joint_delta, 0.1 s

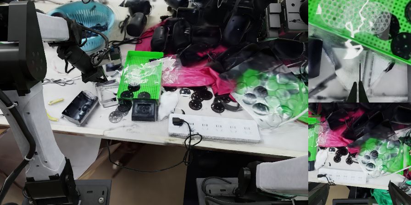R joints -14 77 98 -84 -5 -11, 275 -281 301, 46 -2 -89, -2 -100 1, 92. L joints 4 118 82 -49 27 77, 403 185 26, 11 -43 -89, -96 -28 2, 2. Camera -91 9 565, 59 -1 -81, -1 -100 0

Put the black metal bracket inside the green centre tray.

L504522546465503533498
